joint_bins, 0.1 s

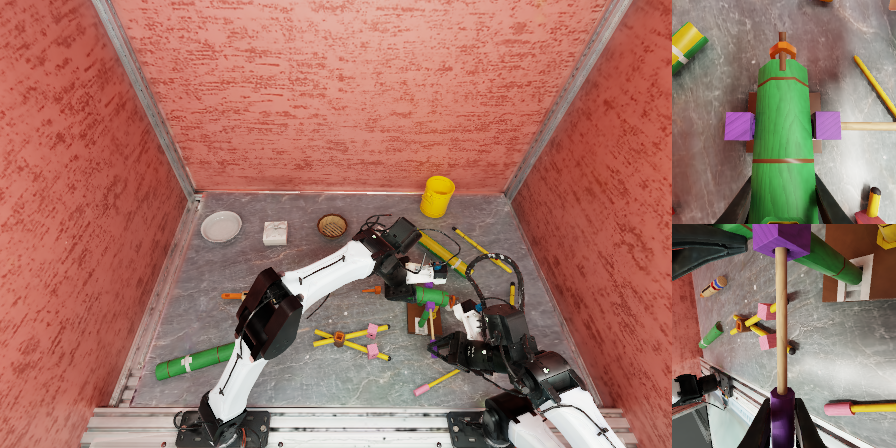R joints 19 30 26 -48 -30 41, 141 -170 122, 34 64 -69, -7 -71 -70, 14. L joints -51 124 109 -50 22 39, 279 -136 128, -5 -54 -84, -100 9 0, 38. Camera -116 61 883, 63 -1 -77, 0 -100 1

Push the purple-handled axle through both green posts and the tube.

127 130 128 129 127 127 0 128 128 128 128 128 128 0
